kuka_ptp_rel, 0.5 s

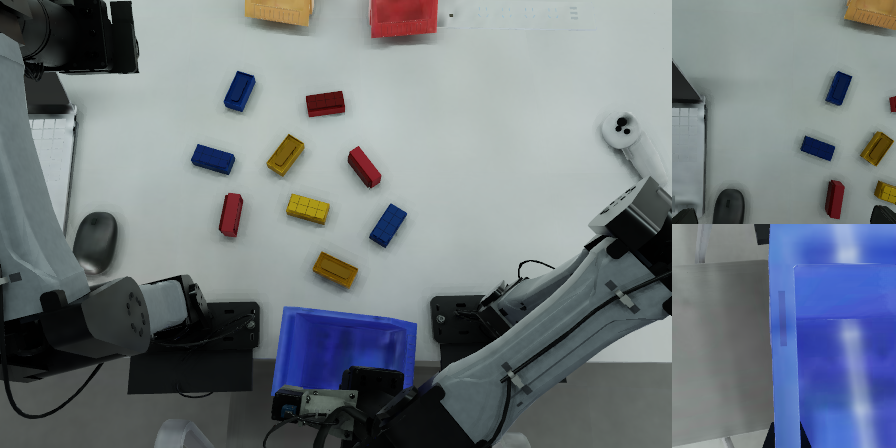R joints 128 78 53 -55 21 45, -106 6 408, 19 34 -92, 98 -17 14, 7. L joints 13 77 99 -85 5 10, 272 276 617, 46 2 -89, 2 -100 -1, 92. Camera -82 17 1105, 29 -1 -96, -3 -100 0

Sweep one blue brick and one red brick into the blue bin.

R: PTP_REL {A1 9.13, A2 14.85, A3 -0.43, A4 12.02, A5 1.56, A6 2.16}
R: GRIP(0.0)
L: PTP_REL {A1 -3.88, A2 -1.84, A3 -11.51, A4 7.56, A5 -1.12, A6 -1.47}
L: GRIP(71.9)
